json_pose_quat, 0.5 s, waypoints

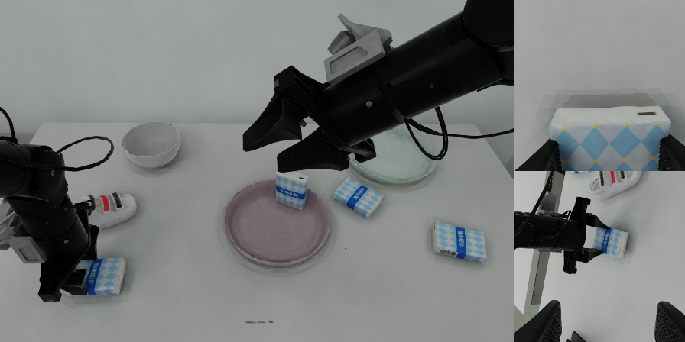R 300 9 277, 15 76 -64, 21 -65 -73, 53. L 302 283 31, 0 2 -100, 100 4 0, 47. Camera 15 26 527, 71 0 -70, 0 -100 0
{"right": {"position": [0.300, 0.009, 0.277], "rotation": [0.411, -0.902, -0.066, -0.116], "gripper": 0.053}, "left": {"position": [0.302, 0.283, 0.031], "rotation": [0.010, -0.694, -0.720, -0.008], "gripper": 0.047}}

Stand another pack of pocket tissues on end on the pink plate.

{"right": {"position": [0.300, 0.008, 0.277], "gripper": 0.052}, "left": {"position": [0.297, 0.142, 0.167], "rotation": [-0.238, -0.604, -0.744, 0.158], "gripper": 0.028}}
